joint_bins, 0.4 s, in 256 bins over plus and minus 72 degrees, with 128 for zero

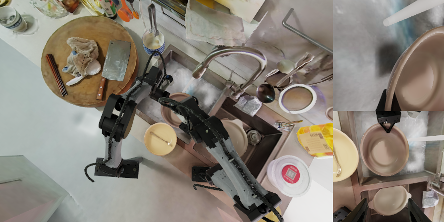R joints 35 75 72 -71 8 -23, 233 -93 200, 31 6 -95, 80 -55 23, 59. L joints -19 128 79 -35 33 6, 362 7 -22, -9 -55 -83, -44 -73 52, 6. Camera 101 -3 952, 20 1 -98, 7 -100 0

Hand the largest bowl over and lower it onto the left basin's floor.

128 124 126 127 129 132 164 127 134 108 155 127 127 0
